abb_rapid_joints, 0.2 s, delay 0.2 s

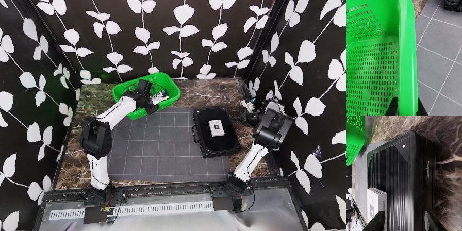R joints -35 117 81 -66 -51 -35, 352 -390 88, 35 71 -61, 4 -67 -74, 49. L joints -30 114 95 -37 11 40, 441 42 131, 37 -42 -83, -90 -40 -20, 18. Camera -167 -14 979, 54 -3 -84, -6 -100 0
T_ROB_R: MoveAbsJ [-34.7,116.8,81.1,-66.3,-51.5,-34.7], vmax, fine, tool0;
T_ROB_R: g_MoveTo 48.8;
T_ROB_L: MoveAbsJ [-30.2,114.4,94.7,-37.5,10.5,40.1], vmax, fine, tool0;
T_ROB_L: g_MoveTo 18.3;

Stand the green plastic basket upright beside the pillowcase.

T_ROB_R: g_MoveTo 49.8;
T_ROB_L: MoveAbsJ [-27.0,132.8,116.7,-43.6,26.7,64.4], vmax, fine, tool0;
T_ROB_L: g_MoveTo 0.0;
